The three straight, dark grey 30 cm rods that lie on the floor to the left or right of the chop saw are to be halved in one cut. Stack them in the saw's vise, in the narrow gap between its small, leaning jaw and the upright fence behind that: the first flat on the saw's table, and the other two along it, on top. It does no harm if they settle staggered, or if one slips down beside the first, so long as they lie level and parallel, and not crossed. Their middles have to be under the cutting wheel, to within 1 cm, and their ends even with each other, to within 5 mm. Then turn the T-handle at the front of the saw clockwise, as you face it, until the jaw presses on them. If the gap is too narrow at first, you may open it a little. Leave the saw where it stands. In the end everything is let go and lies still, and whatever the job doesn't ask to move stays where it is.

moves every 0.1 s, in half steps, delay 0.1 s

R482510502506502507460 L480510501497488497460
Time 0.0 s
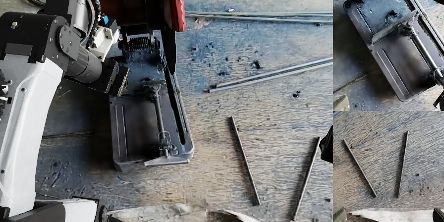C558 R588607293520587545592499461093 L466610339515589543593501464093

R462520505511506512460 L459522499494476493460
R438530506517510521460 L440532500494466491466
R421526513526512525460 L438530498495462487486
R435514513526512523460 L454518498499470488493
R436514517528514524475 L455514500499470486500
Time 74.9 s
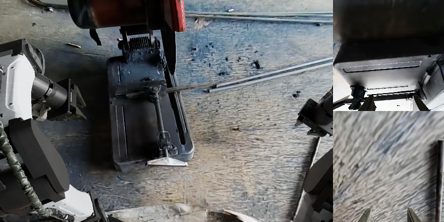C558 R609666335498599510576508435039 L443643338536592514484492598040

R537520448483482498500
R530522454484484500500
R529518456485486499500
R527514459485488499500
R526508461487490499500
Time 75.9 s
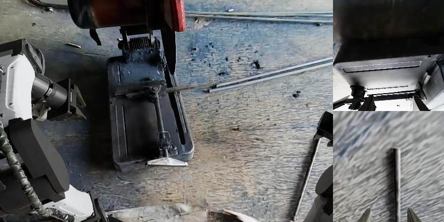C558 R621669327503600505583500444039 L443643338536592514484492598040

R512510474490496502500
R509506477492496502500
R503502479492498502500
R499502480493498504500
R499502480493498504500
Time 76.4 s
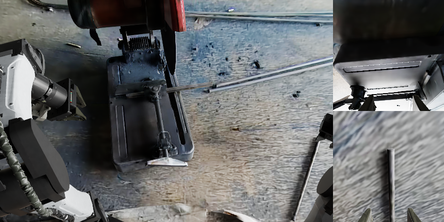C558 R623670326503600504584499445039 L443643338536592514484492598040

R499502480493498504500
R498502482493500504500
R496502484494500501500
R496502491
R497502495
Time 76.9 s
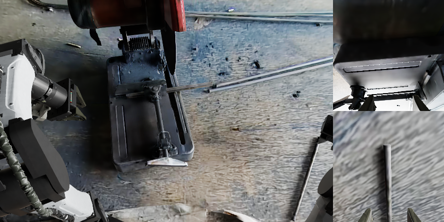C558 R624670324503600502584499446039 L443643338536592514484492598040

R495502495
R495502497
R498502499
hold
hold
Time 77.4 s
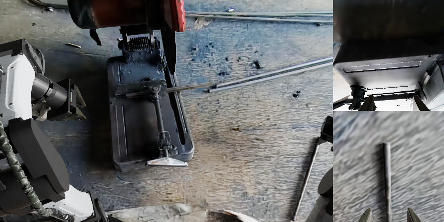C558 R623670323502600500584498446039 L443643338536592514484492598040

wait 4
R494516493495500505500
R490534486492500508500
R487550480488500511500
R487558478486500511500
R490556484488500511500
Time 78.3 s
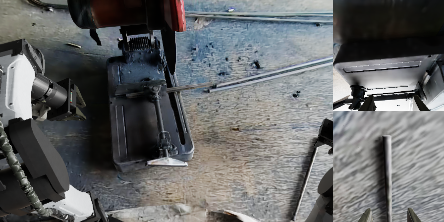C558 R622674321499600497584499446039 L443643338536592514484492598040

R496544491492500508500
R501536496495500505500
R501530498495500505500
R501528498
R504522499
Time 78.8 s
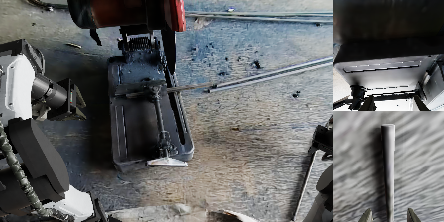C558 R620681319495599491584499446039 L443643338536592514484492598040

R504518501
R505522503499500502500
R504526501
R504524501
R507514503
